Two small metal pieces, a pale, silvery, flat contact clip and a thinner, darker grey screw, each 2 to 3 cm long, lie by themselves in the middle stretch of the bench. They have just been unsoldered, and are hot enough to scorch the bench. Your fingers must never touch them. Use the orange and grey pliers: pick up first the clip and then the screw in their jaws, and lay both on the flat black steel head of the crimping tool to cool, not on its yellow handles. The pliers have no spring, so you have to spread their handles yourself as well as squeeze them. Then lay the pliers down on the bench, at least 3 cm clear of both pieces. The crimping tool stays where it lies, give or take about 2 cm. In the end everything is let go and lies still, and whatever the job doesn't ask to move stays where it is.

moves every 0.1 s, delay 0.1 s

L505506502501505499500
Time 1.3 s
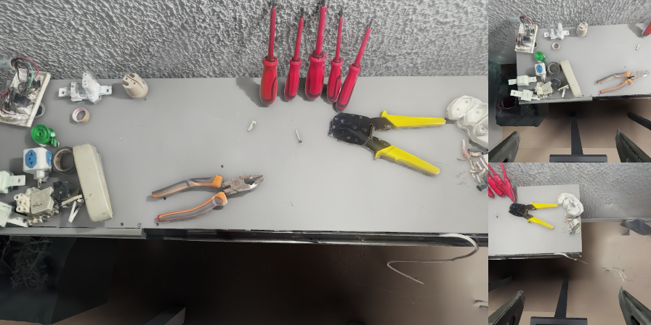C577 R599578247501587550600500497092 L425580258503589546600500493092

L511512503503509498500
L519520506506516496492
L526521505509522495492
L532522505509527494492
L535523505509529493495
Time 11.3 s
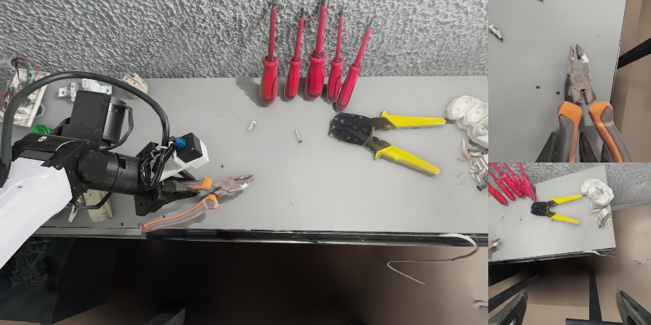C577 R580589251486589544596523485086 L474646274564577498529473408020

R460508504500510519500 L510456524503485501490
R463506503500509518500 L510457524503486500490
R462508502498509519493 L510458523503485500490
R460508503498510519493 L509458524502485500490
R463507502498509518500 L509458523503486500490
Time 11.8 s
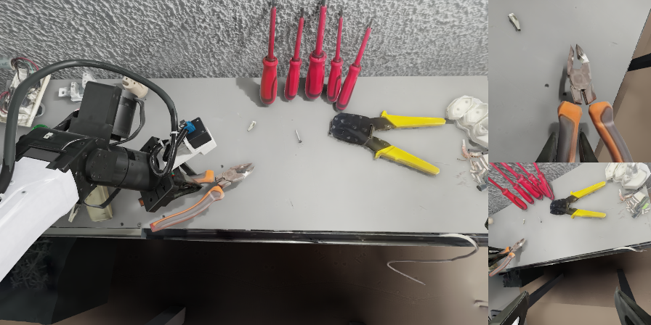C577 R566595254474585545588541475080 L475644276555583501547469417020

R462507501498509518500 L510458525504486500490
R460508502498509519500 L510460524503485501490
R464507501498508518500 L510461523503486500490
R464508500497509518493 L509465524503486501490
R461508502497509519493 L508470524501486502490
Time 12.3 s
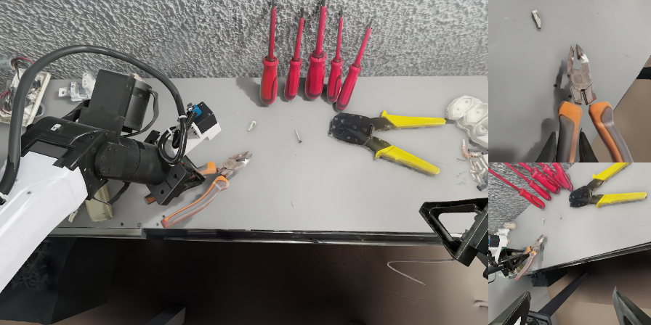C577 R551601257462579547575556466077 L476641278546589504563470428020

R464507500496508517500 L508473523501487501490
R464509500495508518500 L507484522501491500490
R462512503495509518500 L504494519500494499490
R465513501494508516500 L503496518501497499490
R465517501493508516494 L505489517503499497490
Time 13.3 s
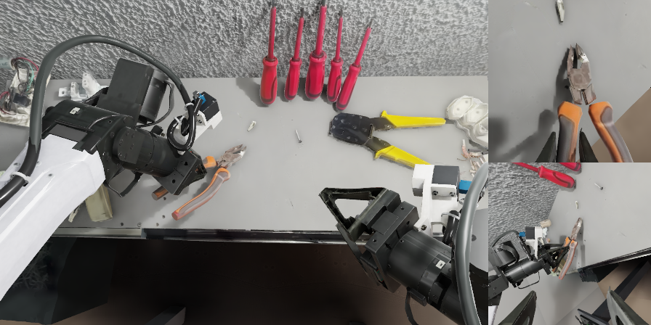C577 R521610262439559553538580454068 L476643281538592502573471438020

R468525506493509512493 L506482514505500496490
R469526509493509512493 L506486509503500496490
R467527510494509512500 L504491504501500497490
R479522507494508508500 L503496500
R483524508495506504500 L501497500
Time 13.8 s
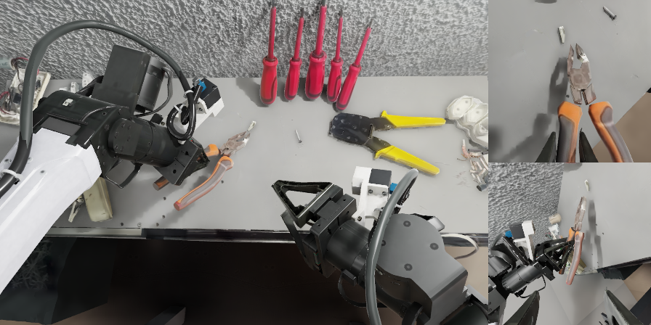C577 R507620265434552554521582447062 L478639284541591506572471437020

R484521512498505504500 L501498500
R481523513499504503500
R483520511498503502500
R485512511500503502500
R486503512502503502494
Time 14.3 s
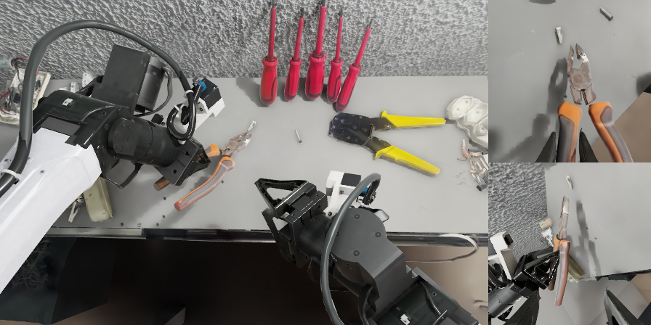C577 R502631268435553554517580443062 L478639284542591505572471437020

R486498512503502502494
R487495512503501502500
R488494512503501502500
R488495512503501502500
R488495512504501502500
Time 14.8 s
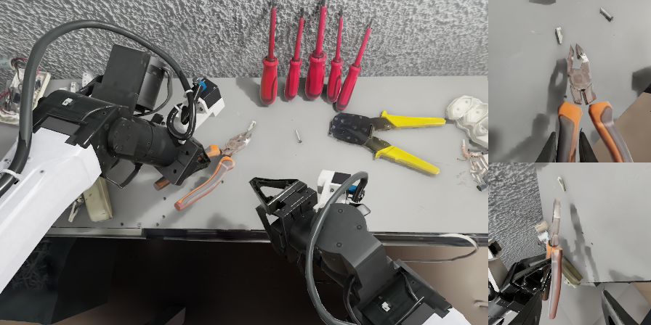C577 R500634269435553554516580442057 L478639284542591505572471437020

R488496512504501502500
R489494510503501502500
R490491508503501502500
R491489508504501502500
R491489508504501502500
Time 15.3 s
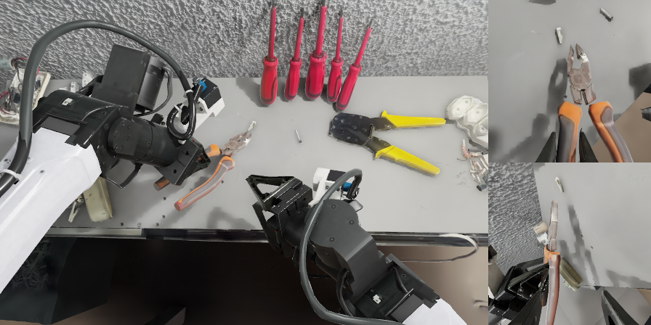C577 R499636270435553555516580442057 L478639284542591505572471437020

R492489508504501502500
R492490507503501501500
R494492505
R497495503
hold
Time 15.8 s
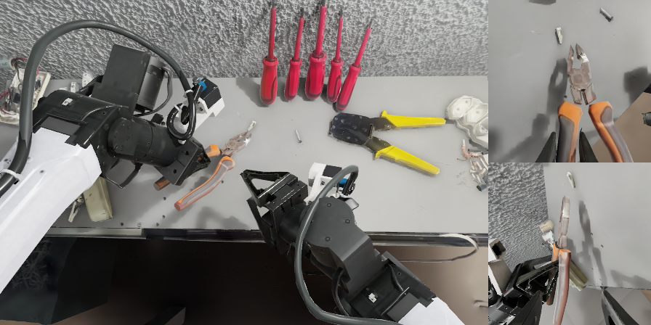C577 R497633272434550557514582445057 L478639284542591505572471437020

hold
hold
hold
R493499500498506496495
R486497500496513492495
R480494503497518491494
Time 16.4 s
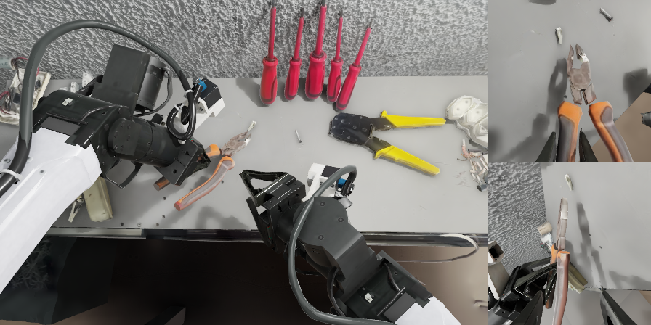C577 R494634271440556557517579441052 L478639284542591505572471437020

R481493509498522491500
R489500515499520493500
R495504518501516496500
R500507517501512497500
R503506512500508498500
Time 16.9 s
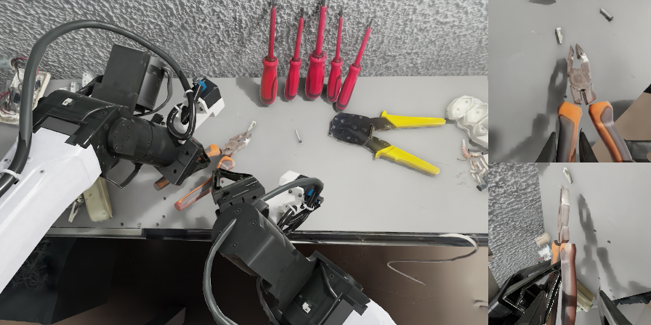C577 R486633274455562565513576437049 L478639284542591505572471437020

R501505508500504499500
R500504507
R499506507
R499507507
R500506508
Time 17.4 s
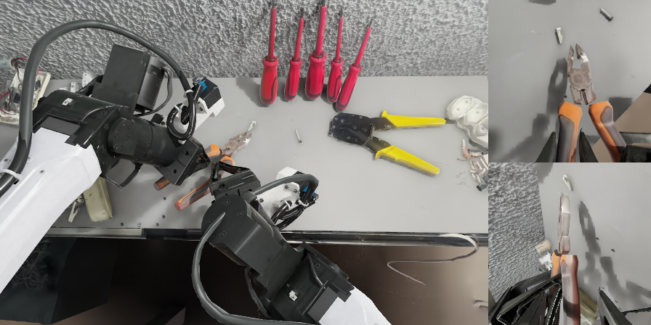C577 R485636277459562566512576436049 L478639284542591505572471437020

R500504508
R501502507
R502501506501501500491
R503500505501501500491
R504500505501501500495
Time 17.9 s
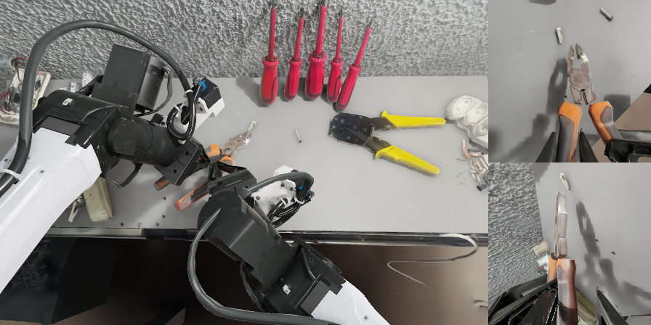C577 R484637277459563566512576436041 L478639284542591505572471437020

R504500505
R504500505
R503501503
R502501502500501499460
R502501502500501499460
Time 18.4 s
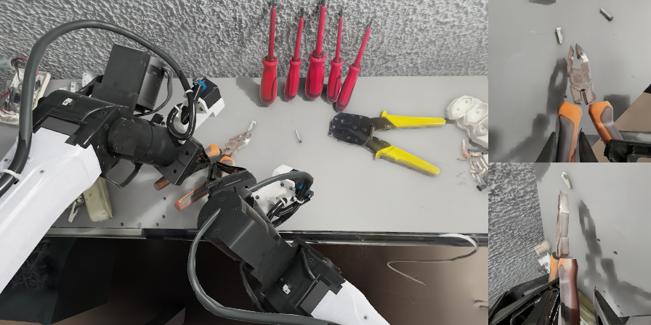C577 R484637278459562567512576436023 L478639284542591505572471437020

R502501502500501500477
R502501501500501500477
R502501501500501500477
R502501501
R502501501
R502501501
R502501501
R502501501
R502501501
R502501501
R502501501
R502501501
R502500501
R502501501
R502501501
R502501501
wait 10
R507500503501494503490 L503500505
R512500506503488508490 L506501510500500501490
R516502506502485508490 L509502511499500501490
R518505501499486506490 L512506508496500499490
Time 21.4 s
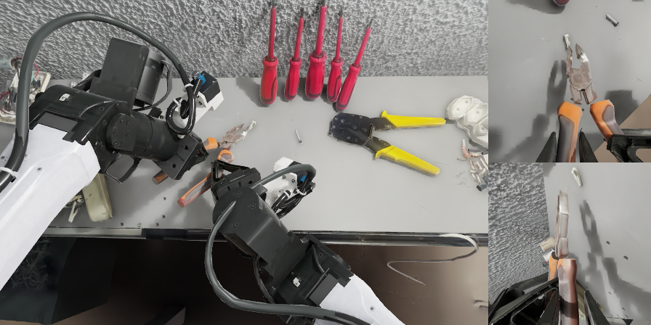C577 R485636281451556567511580441023 L478638288539592509573475436020

R515505498497488505490 L511507504495500499490
R513504498498490504490 L510505503496500499490
R511502497498492503490 L509504501497500499490
R510503497497494503490 L509506501497500499490
R509505497497494503490 L509508501496500499490
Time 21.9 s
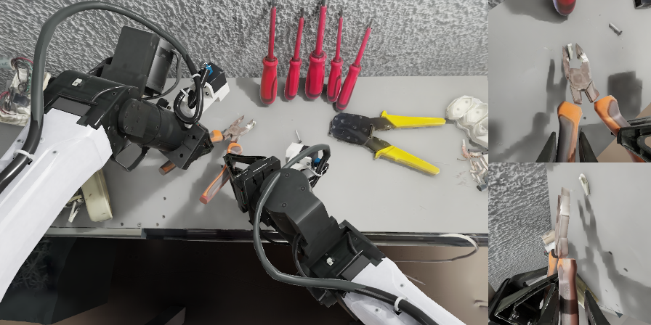C577 R489637283437550560512582444023 L480639291538592508574475437020

R510507498497495503490 L509509502496500500490
R507507497496496502490 L508509501496500500490
R504506496496497501490 L506509499496500500490
R502506495496498501490 L504509498497500500490
R502506494496499500490 L504509498497500500490
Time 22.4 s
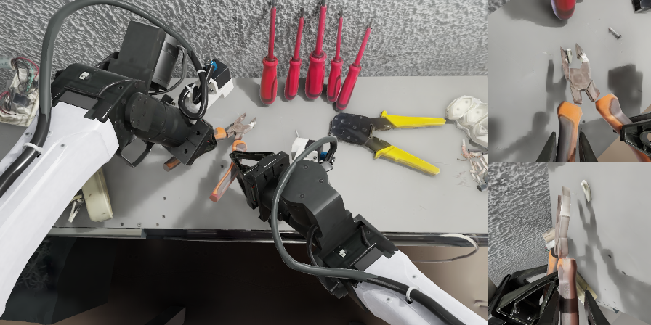C577 R491637284434548558513583445023 L481639292538592507573474437020

R502506494496499500490 L504509497496500500490
R502506494496499500490 L504509497496500500490
R501505495497499500490 L503508498
R499503495 L502506498
R498501497 L500503499
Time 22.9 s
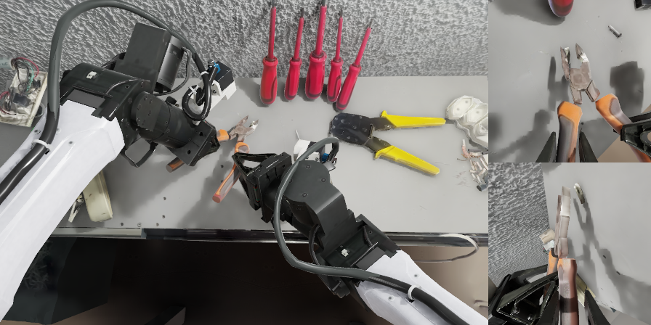C577 R492639283434550557513581443023 L482640291538592505573473438020

R498499497
R498499498
R498499498
R498499498
R498499498
R498499498
R499499498
R499499499
R498499499
R498499499
R499499499
R499499499
R499499499
hold
R499499499
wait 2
R499502500499499500490 L500503500
R500504500 L500506500
R500506501498500500490 L501509500498500500490
R500508502 L501512499
R500510502 L501513500
R500510503498499501490 L500512501498500501490
R499508503 L499510501
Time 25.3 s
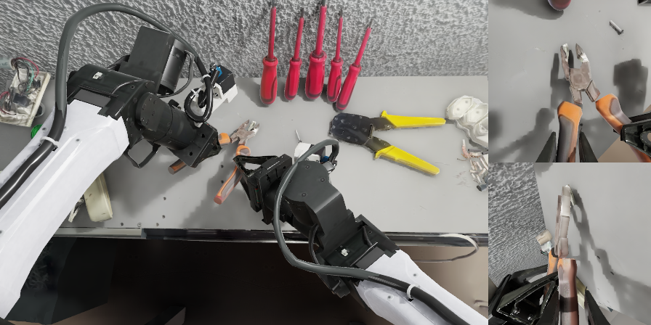C577 R492641283435552555513579441023 L482643291539592502573470438020

R499506503 L499508501
R499503503 L499505502
R499502503 L499504502
R499503503 L499504502
R499502503 L499504502
R499503504 L499504502
R499502503 L499504501
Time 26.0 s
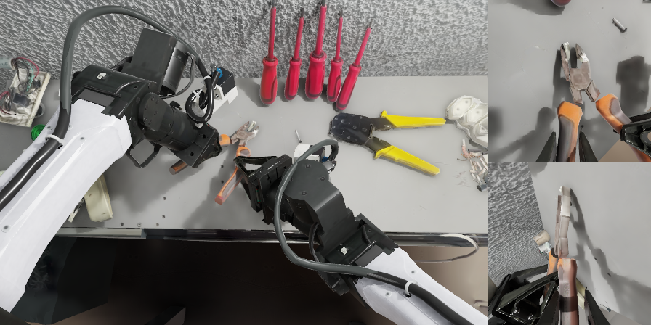C577 R492642283434552554513579440023 L482644291539592502573470439020

R499502502 L500504501
R499502502 L499504500
R499501502 L499504500
R499501501 L499504499
L499503499
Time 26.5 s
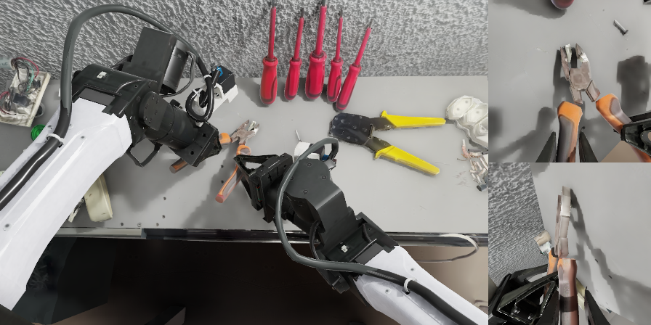C577 R492642284434551555513580441023 L482644291539592502573471439020

L499503498
L500503498
L500503498
L500503498
L500503498
L500503498
L500503498
L500503498
L500503498
L500503498
L499503498
L501502497500497503490
R501500501 L504501496501493505490
R501500500 L505501494502490506490
L506500491503487508490
R499500498 L505500490502487509490
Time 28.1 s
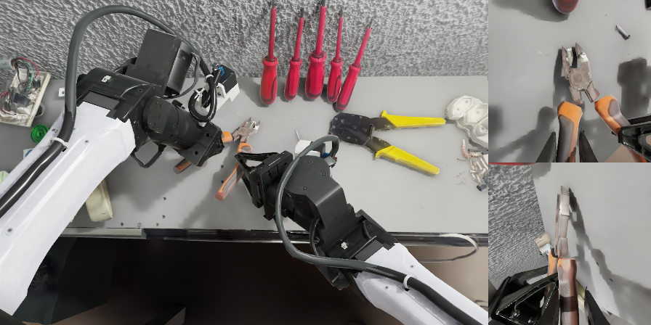C577 R493642285434552555513580441023 L484644291536593507578474442020

R499499497 L505500489502488509490
R499499497 L504500491502490507490
R499499497 L504501491502491507490
R500499497 L505500490502491507490
R500499497 L505501491502492506490
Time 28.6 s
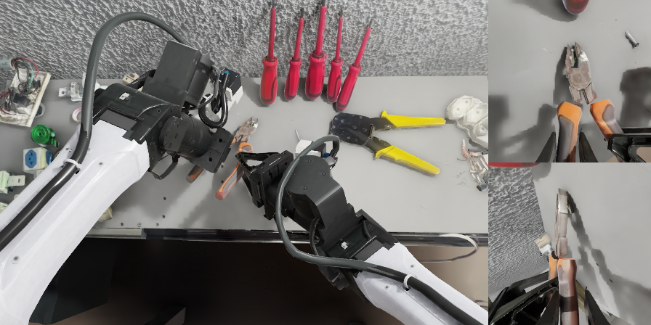C577 R493642285435552555513579441023 L485644290528595513585482451020

R500500497 L504501491501493505490
R500499498 L503501490500495504490
R500499498 L503501491500496503490
R500499498 L503501491500496503490
R500499497 L503501490500496503490
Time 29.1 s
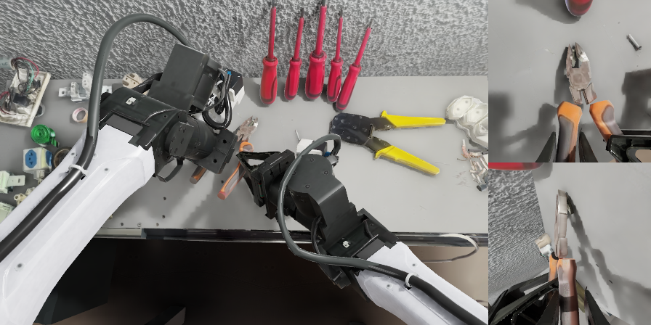C577 R494643285435552555513580441023 L486644290526595515587484453020

R500499497 L502501490499496503490
R500499497 L502501490499496503490
R499499497 L503501491499496502490
R499489496502501501490 L503490490502496502490
R498480495505501500490 L503480488505496502490
R498466494508501500490 L503467487509496502490
R497453493512500500490 L504453486512497501490
R498454497512501500490 L505455491511499500490
R500458502512501501490 L504459497511501499490
R500464503511500501490 L504465499510503498490
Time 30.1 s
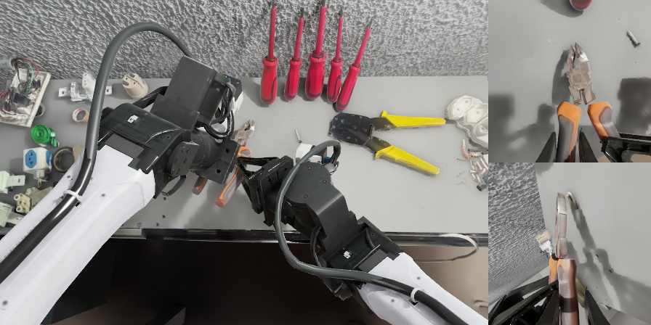C577 R493640282435552555514580442023 L486641287521596519590489457020

R500466503510500501490 L504467499509503498490
R500466504511500501490 L504467499509503498490
R500466504511500501490 L504467500509503497490
R501469504510500501490 L504470500508503498490
R500476504508500501490 L504477500506503498490
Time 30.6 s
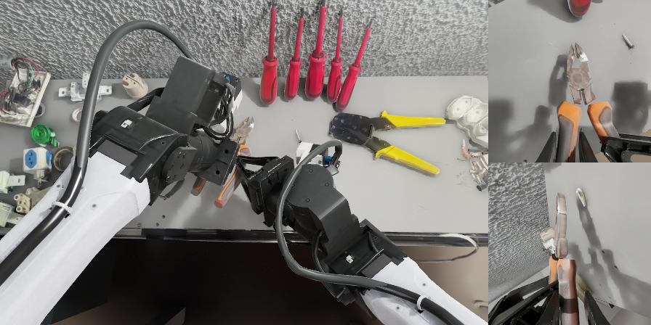C577 R493635282434549558514583446023 L486635287521595524590491457020

R500486504505501501490 L504487499503503498490
R500494503 L505495499501503498490
R501497502 L505499498499503498490
R501498502 L505500497499502498490
R500498501 L505500497
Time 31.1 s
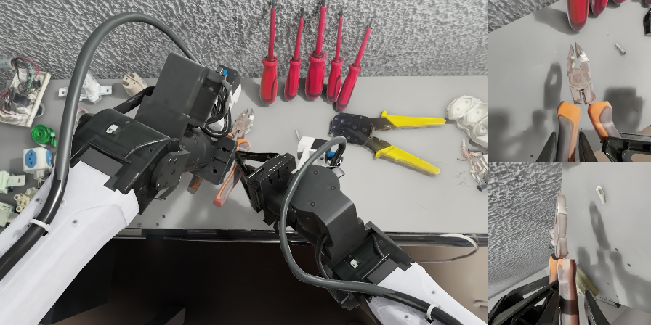C577 R493632283435546560514585449023 L486632287521594528589493456020

R500498501 L504500497
R500498501 L504500497
R500504499499498501490 L499505499496505497490
R500510497497495501490 L495510500494508495490
R498510497497495501490 L495510500494507495490
R498514496495493501490 L495515500492507494490
R498518496494493501490 L495519499490507494490
R498521496493493501490 L496522499489507494490
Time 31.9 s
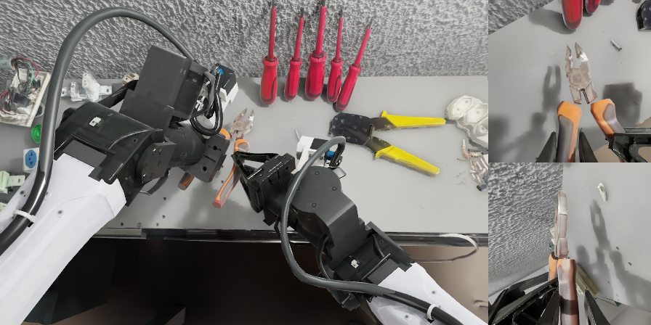C577 R492631282432545558514585450023 L484632288528593523584488448020

R498523496492494501490 L497524500489506495490
R498521497493495501490 L498522500491504496490
R497520497494495500490 L498521500491503497490
R496520498493496500490 L497521500491502497490
R496521498493496500490 L497522500491502497490
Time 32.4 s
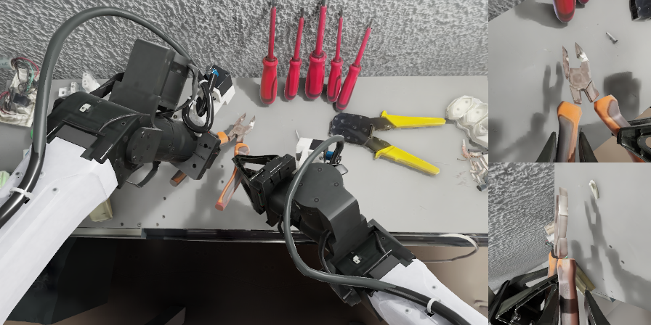C577 R493634281431548555516583447023 L483635288534593516580480443020

R495521498493495500490 L496522500491502497490
R495518499494496501490 L497518501492501498490
R495515500495496501490 L497515502494500499490
R496513501496496501490 L498513502495499499490
R496513501497496501490 L498512502495499499490
